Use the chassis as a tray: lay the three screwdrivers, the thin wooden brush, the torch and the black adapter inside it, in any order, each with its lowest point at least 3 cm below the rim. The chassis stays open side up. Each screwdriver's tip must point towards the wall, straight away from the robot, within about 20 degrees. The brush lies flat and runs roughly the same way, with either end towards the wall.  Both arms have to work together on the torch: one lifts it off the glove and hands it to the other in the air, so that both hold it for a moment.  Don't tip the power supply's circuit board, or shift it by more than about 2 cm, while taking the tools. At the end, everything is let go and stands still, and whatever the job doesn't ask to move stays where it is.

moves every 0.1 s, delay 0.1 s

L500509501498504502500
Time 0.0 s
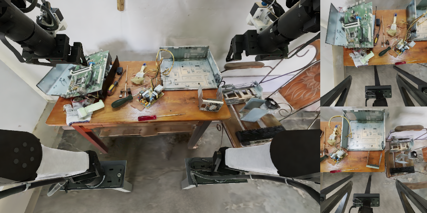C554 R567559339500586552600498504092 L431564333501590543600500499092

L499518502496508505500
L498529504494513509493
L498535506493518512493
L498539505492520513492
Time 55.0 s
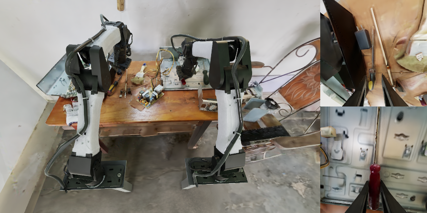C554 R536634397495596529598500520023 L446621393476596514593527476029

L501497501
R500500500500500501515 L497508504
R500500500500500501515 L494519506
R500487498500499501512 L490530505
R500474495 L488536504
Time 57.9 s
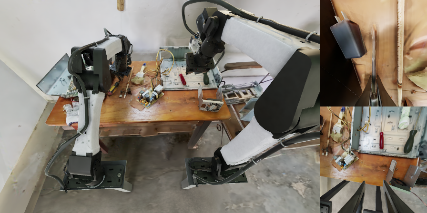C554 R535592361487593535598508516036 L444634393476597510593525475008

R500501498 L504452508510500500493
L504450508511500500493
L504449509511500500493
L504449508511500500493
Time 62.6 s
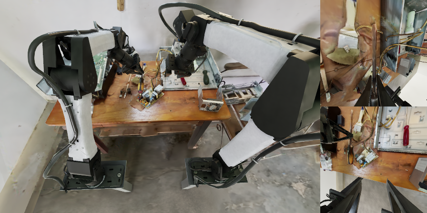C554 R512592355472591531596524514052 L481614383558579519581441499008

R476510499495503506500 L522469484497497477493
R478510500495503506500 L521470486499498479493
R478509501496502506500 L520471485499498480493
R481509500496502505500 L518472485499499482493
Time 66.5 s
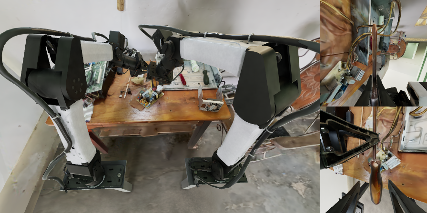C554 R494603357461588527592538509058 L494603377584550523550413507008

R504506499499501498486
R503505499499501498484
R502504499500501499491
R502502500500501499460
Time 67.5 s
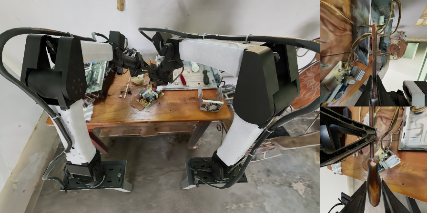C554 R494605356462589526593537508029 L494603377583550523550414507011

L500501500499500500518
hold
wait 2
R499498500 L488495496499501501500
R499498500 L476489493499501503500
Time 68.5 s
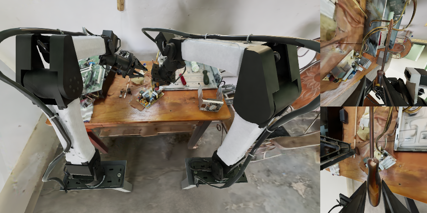C554 R499606358464590526593535506029 L485603372579559517557419515032

R536478513502496498490 L480508512510506520500
R532473519505494499490 L480514511507505520500
R530472525507493499490 L479518512504505520500
R531478525506493498490 L480520510503504520500
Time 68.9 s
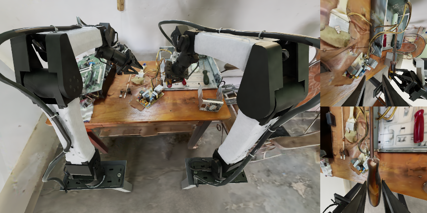C554 R513604362470592525595530504029 L479602373568571517571430507032

R531488526505493496490 L480520511503504520496
R531498527503493495490 L480519510503504520500
R532504527502494494490 L480518510502504520500
R532507529502494493490 L480519509502505520500
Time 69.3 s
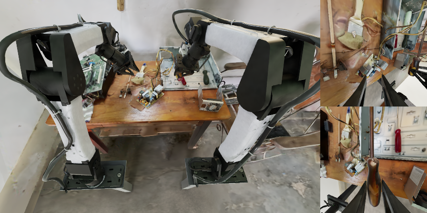C554 R524602369473593527596525508029 L473607375556581516582443505029

R532509530503494492490 L481519509501505520500
R532510530503494492490 L483519509501505520500
R532514530503494491490 L483519509501505520500
R531516531503495491490 L483518508501505521500
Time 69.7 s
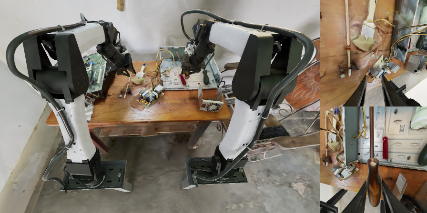C554 R535606377479594527598519512029 L468611376541590515591458502029

R530517531503495491490 L482518507501505521500
R529519533504495491490 L482518507501505521500
R529520534504495490490 L481518507500505521500
R528521533504496490490 L481517507500505521500
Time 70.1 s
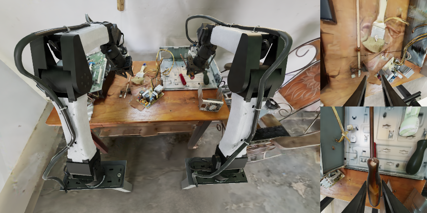C554 R543614385485595526598511516029 L463615377526596514597474499029

R524525528503496492490 L482516507500504520495
R519526522503497494490 L483514507500504518495
R515524517502497495490 L485512507500504516500
R512521512501498496490 L487510507500503513500
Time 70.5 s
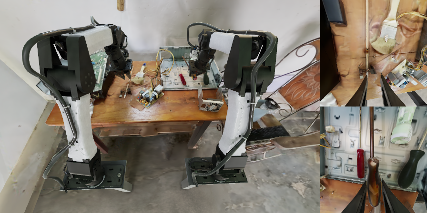C554 R550623393492595530598503519029 L458619378510599513599491496025

R509521506499499497490 L491508506500503510500
R507521503 L495506505500502507500
R505521500 L497505505500502505500
R505521499 L498504505500502504500
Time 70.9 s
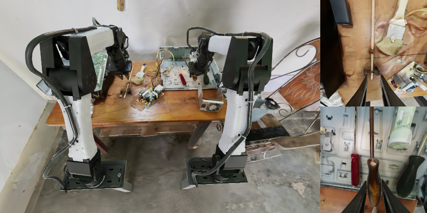C554 R551626395493595531598501520029 L456620378505599513600496495025

R505521498 L499504504500502504500
R505520498 L499505504500502504500
R505519498 L499505503499502503500
R505518498 L499503502
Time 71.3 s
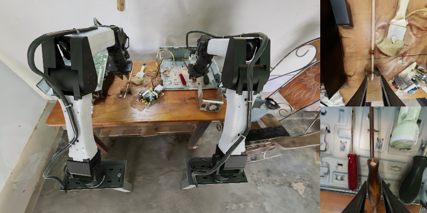C554 R551630395493595531598501520029 L456620379502599513600498494025

R504515498
R504513498
R505511499
R504511499
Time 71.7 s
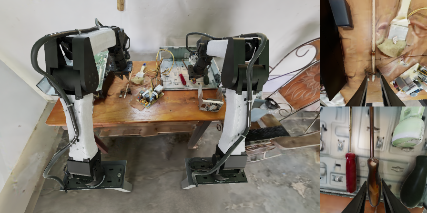C554 R551631395493595531598501520029 L456621379501599513600500493025

R504511499
R505511499
R504508499
R503504500
hold
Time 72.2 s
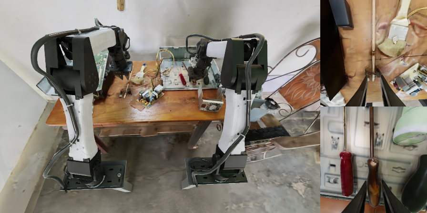C554 R552634394494596529598501520029 L456621379501599513600500493025

hold
hold
R500500500501500500516 L500512503
R500500500501500500516 L499523507
R500487496500500500513 L498537508
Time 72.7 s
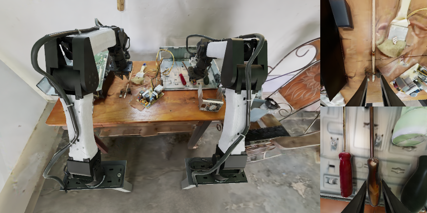C554 R552634395494595530598500520036 L456621380501599514600500493025

R501473493 L497547503497501500500
R498460488 L497542496496501500500
R495445490505500501500 L497533494496501500500
R493438494508500502500 L497522494497500500500
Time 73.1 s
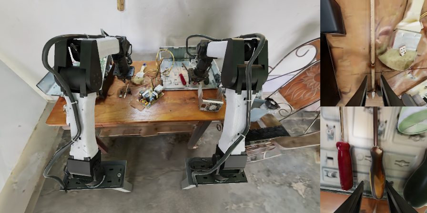C554 R552633390494597523598501520043 L456632384501599515600500492025

R488442487508501502500 L497515495
R483452478506501503500 L497513493497500500500
R480459470503502504500 L497513493497500500500
R482470477502501503500 L497512493
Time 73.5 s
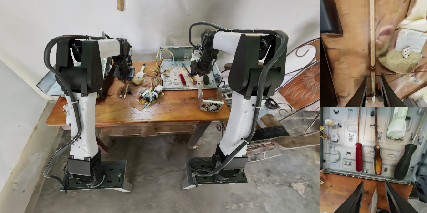C554 R551618386494595529598501520043 L456633384501599515600500492025

R482470477502502503500 L497513493497500500500
R481470472502502504500 L497513493497499500500
R478465466502502504500 L498510494
R482468476503502504500 L499505497
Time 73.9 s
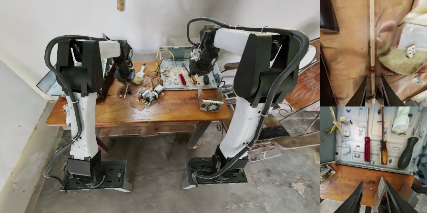C554 R546611378492595530598502519043 L456636383501599513600500491025

R483468476503502504500
R482471472502503505500 L500500501
R478468465502503505500
R482472475503502504500
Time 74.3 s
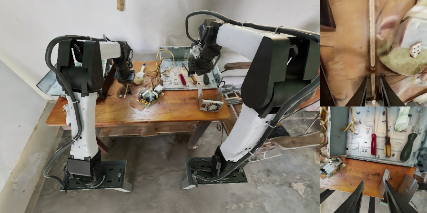C554 R541602370490594532598504518043 L456637382501599512600500491025

R483471475502502504500
R483473471501503504500
R484475472501502504500
R489479482502502504500 L500500500500500500476
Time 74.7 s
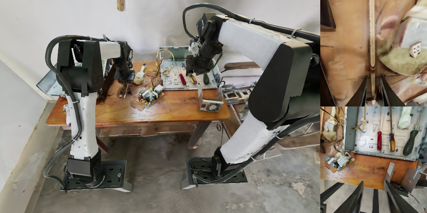C554 R537596364489594533598506518043 L456637382501599512600500491025

R494488489501502503500 L500501500500500500476
R495495492 L500500500500500499493
R495495492 L500500499500500499494
R495495492 L500500499500500499494
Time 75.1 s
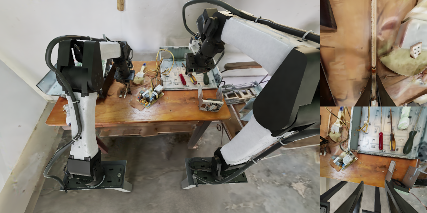C554 R536593362488593535598507517043 L456637383501599513600501491007

R495495492 L500498508502499499494
R496495494 L499496517505498499494
R498495496 L497496528505495499494
R498498498 L495496536504493500494
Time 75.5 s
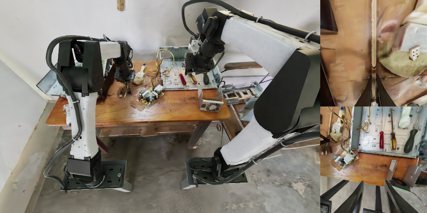C554 R536592361487593535598507516043 L456637385501599515600500492007

R498500499 L493495537502492500494
L492494535501492500494
L493485526503494500494
L494476518505496500494
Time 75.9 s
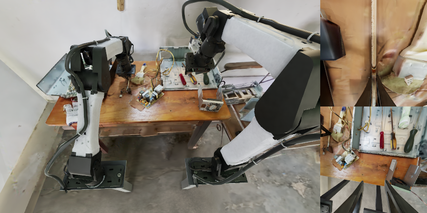C554 R535592360487593535598508516043 L456636396501599515600500498007

L495469509505497500494
L496466508506498500494
L496468505506498500494
L496467505507498500494
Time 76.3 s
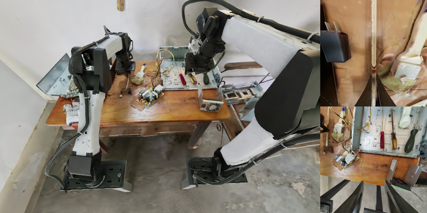C554 R535592360487593535598508516043 L456633397501599516600499498007

L496464505507498500494
L496461505507498500494
L496458505508498500494
L496455507509498500494
L496452508510498500494
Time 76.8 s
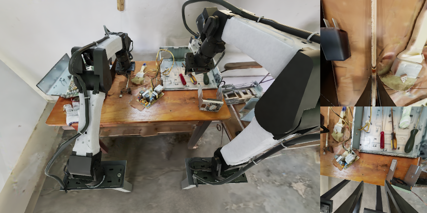C554 R535592360487593535598508516043 L456633396501599515600500499007

L496453508510498500494
L496455508510498500494
L496458508509498500494
L496460507509498500494
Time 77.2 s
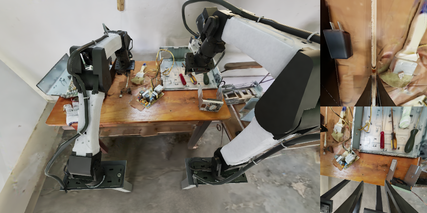C554 R535592360487593535598508516043 L456631396501599516600499499007

L496461507509498500494
L496462507508499500494
L496466506508499500494
L497477505505499500494
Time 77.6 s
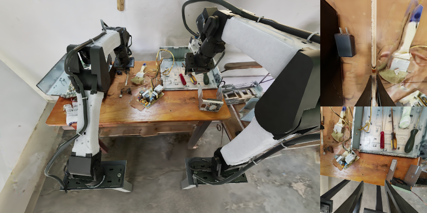C554 R535592360487593535598508516043 L456625397501598520600499499007

L498491502
hold
L499505498
L499505498
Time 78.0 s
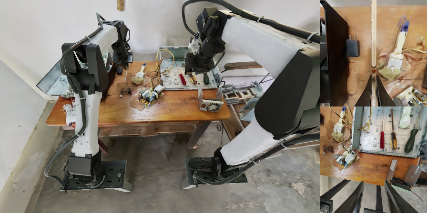C554 R535592360487593535598508516043 L455620399501597524600499500007

L500505498
L500505499
L500505499
L500505499
L500504500
L500505500
L500504500
L506502493500500495494
L511500485500500490494
L519495473499501483494
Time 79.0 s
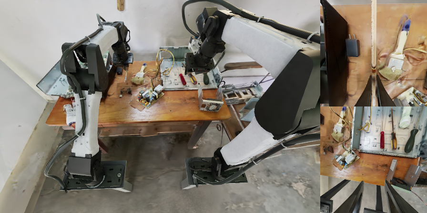C554 R535592360487593535598508516043 L455622398502597523600498500007

L526480469501501477494
L532471468504501473494
L535471467504501470494
R495501500501501502500 L536476464502501469494
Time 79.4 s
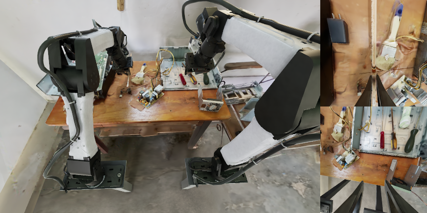C554 R535592360487593535598508516043 L460621388519595523598480501007

R490502501502501503500 L536480462500501469494
R482502503503502506500 L536481462500502469494
R476499505505504509500 L537479462500502469494
R471499505505505511500 L537477461500502469494
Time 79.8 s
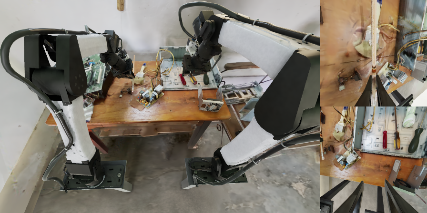C554 R532594360485592535598510517043 L469618378544586525589454502007

R468498503506506513500 L537477460500502468494
R467497503506507514500 L536477460500502468494
R467496502506507514500 L535477458499503468494
R467496503505507514495 L534477457498503468494
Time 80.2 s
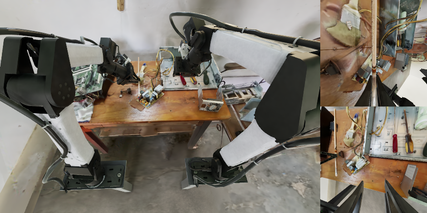C554 R521596362476588541597520515043 L478614367565571527573432500007

R467497503505507514495 L534477456497503469494
R468497503505507514500 L535478455496504469494
R469497503504507514500 L534479454495504469494
R480495502503506510500 L527485462493505477494
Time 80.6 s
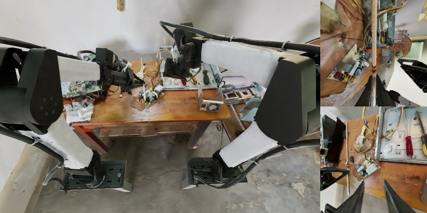C554 R510598363467582547594531512039 L486609358582548532552415496007

R483494502502506509500 L525488462490506479494
R484495504503505509500 L522488467494505481494
R483495504504505509500 L522489465494506482494
R488497503502504507500 L518492468492506485494
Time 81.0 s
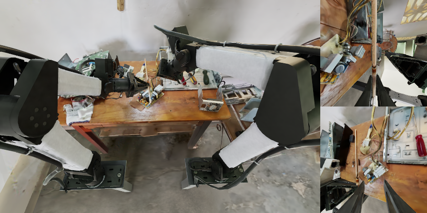C554 R503598363462577551592538510039 L492605351590531531534406495007

R491497502501504505500 L516494472492505488494
R492496504502503505500 L514495475493505490494
R493497504502503504500 L513495476495505491494
R494498504502503503500 L512496478496505492494
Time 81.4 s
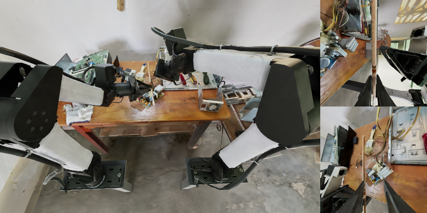C554 R500598363459575552590543509039 L495603347593521530523403498007

R494498504502503503500 L511497478496505492494
R494499504502503503500 L511498479495505493494
R495500504501503503500 L510501480495505494494
R497500504501502502500 L508503482495505496494
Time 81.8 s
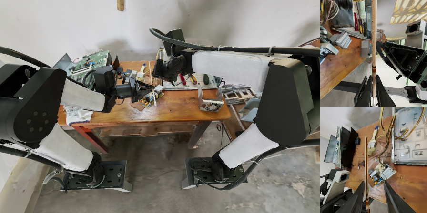C554 R498598363457573553589545509039 L497601344594514529516401497007

R499500505 L507505485495505497494
R500500505 L506506487496505498494
R500500505 L506506487497505499494
R500500505 L506508487497505500494
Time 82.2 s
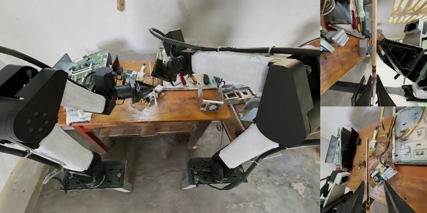C554 R497598363457573554588546509039 L498600343595512529513401499007

R500501503 L506508487497505500494
R501501502 L504506490498504500494
R501501502 L502504494
R501501501 L501502497
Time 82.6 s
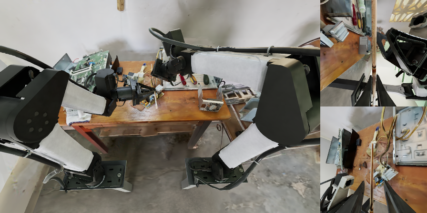C554 R497598364457572554588547508039 L499601341596512526513401500007

hold
hold
hold
hold
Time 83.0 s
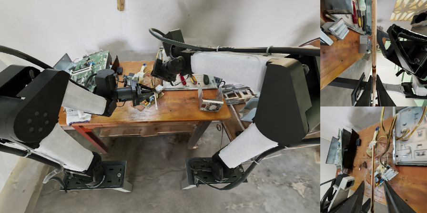C554 R497598364457572554588547508039 L499601340596513525513401501007

R497505505500501500500
R494509509500502500500
R492513509
R491511509500502500500
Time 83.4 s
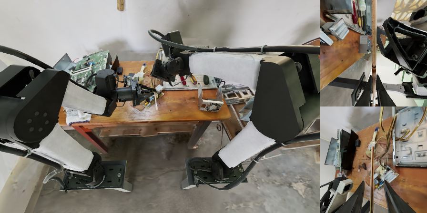C554 R496600366458572555588547507039 L499601340596513525513401501007

R492504506
R495499504
R497496502
R497495502
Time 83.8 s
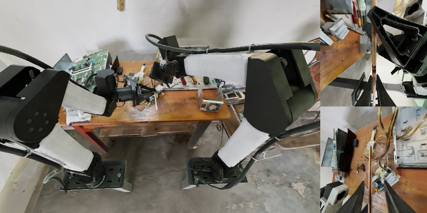C554 R495604367459573555589546505039 L499601340596513525513401501007

R497495502
R496496502
R496496502501500500461
R497496502501500500461
R498495503501500500486
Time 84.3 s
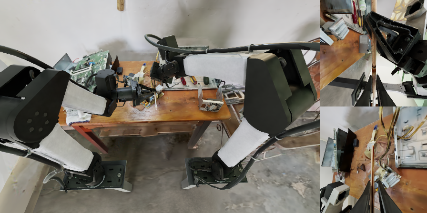C554 R494604367459573555588546505011 L499602340596513524513401501007

R501496504501501500494 L499499501
R501496504501501500494 L499499501
R501496503501501500494
R501496503 L499499501501500499527
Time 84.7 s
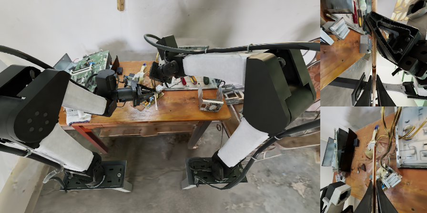C554 R493604367458573555588546506007 L499602340596513525513401501007

R501496502 L499499500500500499527
L500501499499500500519
R500502498 L500502499
R500502497
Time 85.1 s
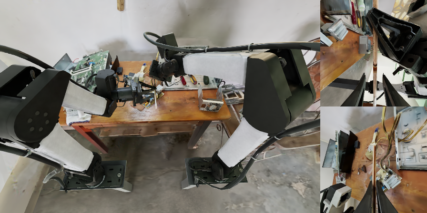C554 R494602369459572557589546506007 L499601340596512525513401499033

R500502497
R500502498 L486498496
R500502498 L472497492
R513502502 L469494501503500507500
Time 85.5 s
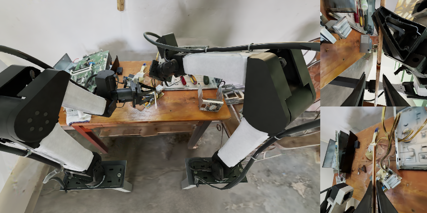C554 R494602368459572556589546505007 L497603339596514525513401505033

R526502507 L475490510509501513500
R536502515500498497494 L486483523519502517507
R537502518500496495494 L490480533526502518507
R532500520501494494494 L492485534523501519500
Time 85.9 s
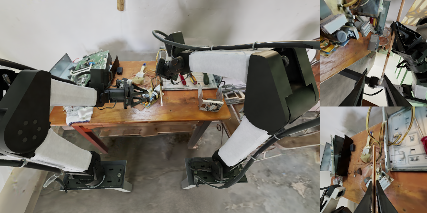C554 R505604373464574556590544501007 L490606340593529522526405515039

R528498527503493493494 L490491535519500519500
R527499530503492492494 L489497535516499520500
R527502531503492492494 L488501534513499520500
R526503533503492491494 L486502534512498520500
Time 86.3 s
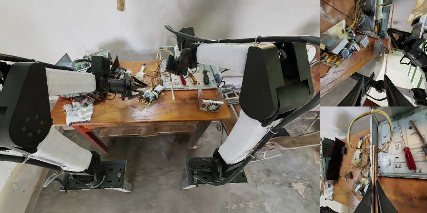C554 R514604381468576556593538502007 L487605347588541524540409508039

R525505533503492491494 L485501535511498521500
R524505533504492491494 L484501534510498521500
R524507534503493491494 L483501534510499521505
R523509535503493490494 L481502534509499521506
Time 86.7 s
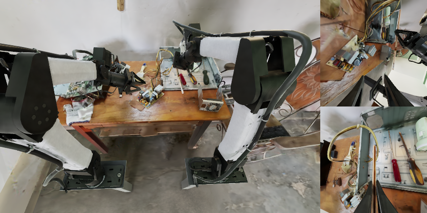C554 R524607393474579556596528506007 L483608355577557527558419505042

R522511536503493490494 L481502533509499521500
R522514536503494489494 L480502533509499521500
R521516537503494488494 L479501533508499521500
R521518538503495487494 L479501533507499521500
